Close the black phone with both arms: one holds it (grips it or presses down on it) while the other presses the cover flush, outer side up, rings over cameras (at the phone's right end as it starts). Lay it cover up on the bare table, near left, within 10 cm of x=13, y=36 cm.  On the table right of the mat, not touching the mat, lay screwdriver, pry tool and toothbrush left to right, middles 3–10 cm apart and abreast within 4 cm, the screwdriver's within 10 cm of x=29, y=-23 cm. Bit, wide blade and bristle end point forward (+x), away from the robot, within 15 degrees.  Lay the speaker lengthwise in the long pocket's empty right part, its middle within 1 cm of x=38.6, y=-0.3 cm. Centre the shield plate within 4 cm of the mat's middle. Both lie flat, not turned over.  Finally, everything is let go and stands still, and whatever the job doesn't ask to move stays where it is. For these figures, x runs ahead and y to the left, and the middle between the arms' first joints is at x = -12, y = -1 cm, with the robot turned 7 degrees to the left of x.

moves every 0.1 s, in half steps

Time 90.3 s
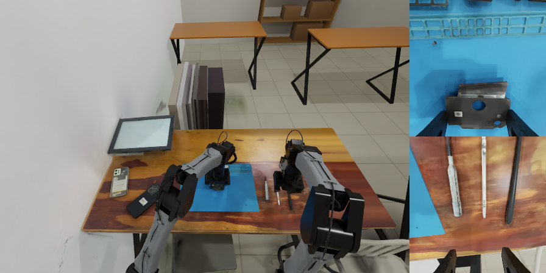C546 R571683344499600502599501486050 L508703363499600502600501497066

L505508493
L505508493
L505508491
L505508491
L505506493
L504504496
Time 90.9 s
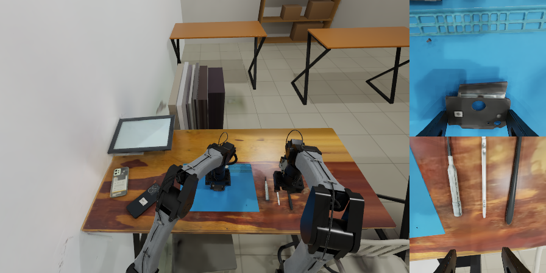C546 R571683344499600502599501486050 L508704363499600502600501497066

L502504498
hold
hold
L502502500498498500527
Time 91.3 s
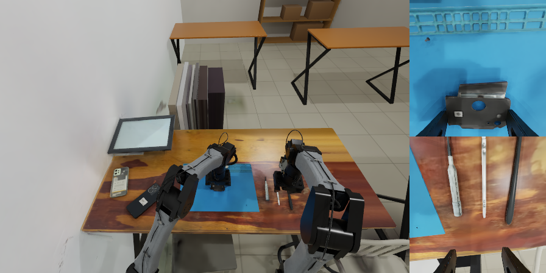C546 R571683344499600502599501486050 L508704363499600502600501497068

L502500500498500500527
L502500500500500500522
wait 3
L507474509504500496500
L514448517507500493500
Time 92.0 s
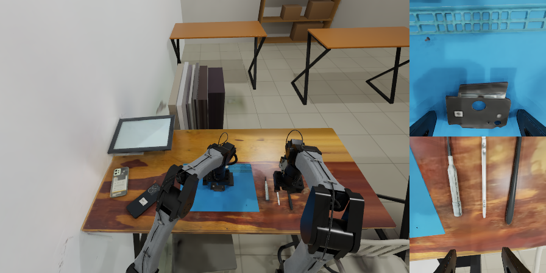C546 R571683344499600502599501486050 L509703363499600501600501498091

L514424519507500493500
L512408517508500495500
L484418504508500495500
L463434496506500497500
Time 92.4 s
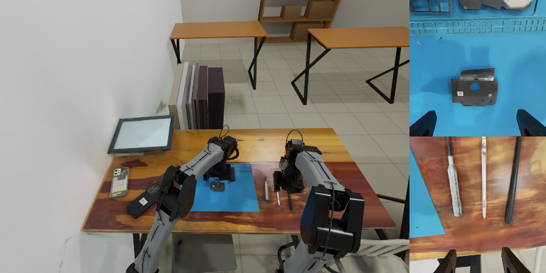C546 R571683344499600502599501486050 L509695363499600501600501497091

L448438483
L449426489508500497500
L449428493508500495500
L455436495508502495500
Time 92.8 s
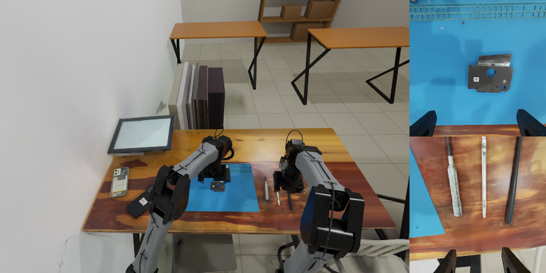C546 R571683344499600502599501486050 L503691360499600500600501498091

L461450492506502497500
L467454493
L471454495506502497500
L471452495506502497500
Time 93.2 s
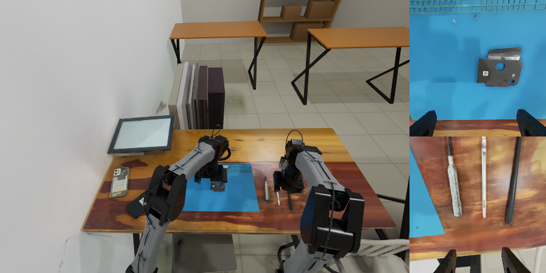C546 R571683344499600502599501486050 L500690358498600499600502497091

L469452495506500497500
L467452495506500497500
L474454497508500497500
L478456498508502497500
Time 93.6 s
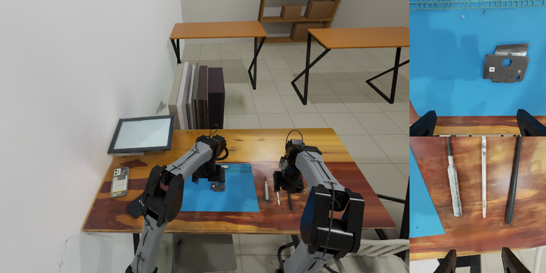C546 R571683344499600502599501486050 L497689358498600498600502498091

L482458500508502497500
L484460502508502497500
L484462502508500497500
L484462502508500497500
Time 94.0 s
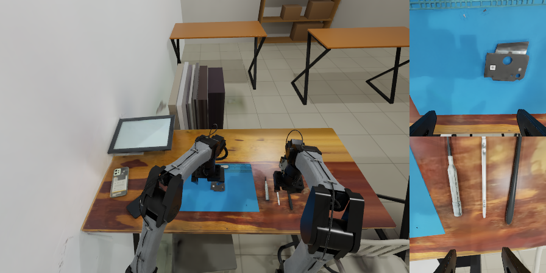C546 R571683344499600502599501486050 L497687357498600499600502497091

L486464503508500497500
L490476503
L494492501
L496504498
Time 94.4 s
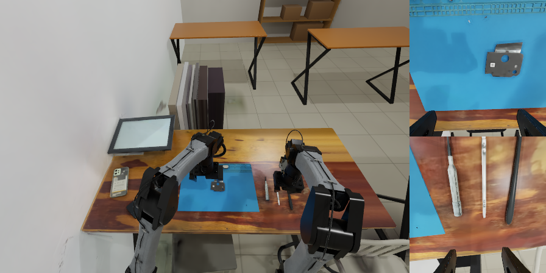C546 R571683344499600502599501486050 L496683358500600502600500497091

L498506498
hold
hold
hold
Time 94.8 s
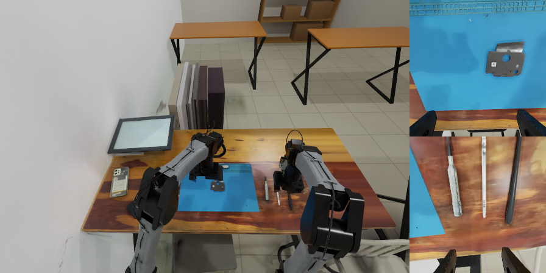C546 R571683344499600502599501486050 L495683358500600502600501497091

hold
hold
hold
hold
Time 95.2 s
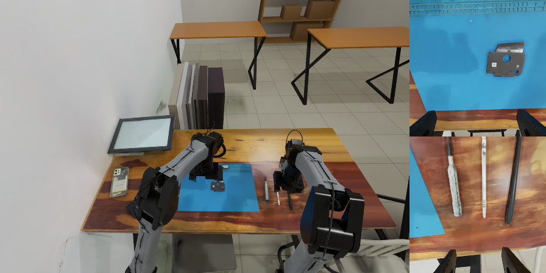C546 R571683344499600502599501486050 L495683358499600502600501497091

hold
hold
hold
hold
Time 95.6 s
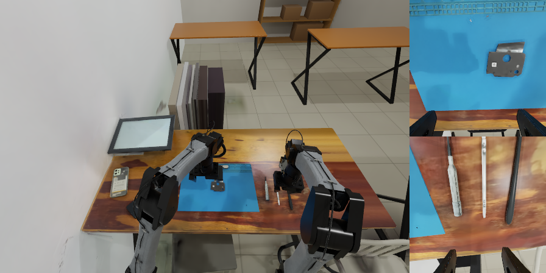C546 R571683344499600502599501486050 L495683358499600502600501497091

done
